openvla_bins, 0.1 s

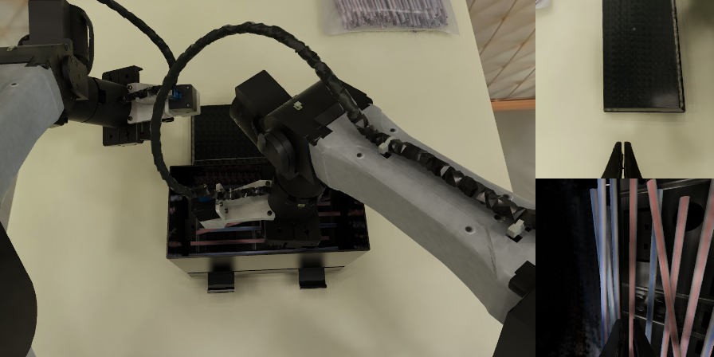R 12 76 597, -18 55 82, -5 -83 55, 12. L -152 -92 664, 49 3 87, 3 100 -5, 4. Camera 670, 2 -37 -93

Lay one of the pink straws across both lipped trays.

128 128 129 128 128 128 34 128 128 128 128 128 128 11
